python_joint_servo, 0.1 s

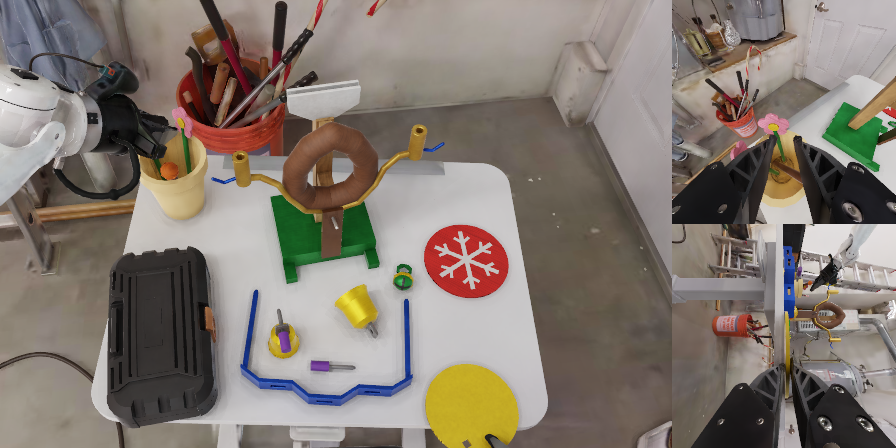R joints 44 46 -103 -84 -69 -7 -62, 235 -256 2, 88 47 1, -1 0 100, 4. L joints 1 -39 10 -73 -79 29 -20, 625 204 184, 57 -46 -68, -63 -78 1, 27. Camera 7 -15 868, 56 -3 -83, -1 -100 3
right.servo_j([0.773, 0.806, -1.804, -1.472, -1.202, -0.125, -1.083])
right.gripper.move(0.004)
left.servo_j([0.024, -0.674, 0.176, -1.279, -1.384, 0.506, -0.340])
left.gripper.move(0.027)

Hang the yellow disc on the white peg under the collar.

right.servo_j([0.729, 0.783, -1.778, -1.529, -1.182, -0.114, -1.066])
right.gripper.move(0.000)
left.gripper.move(0.028)
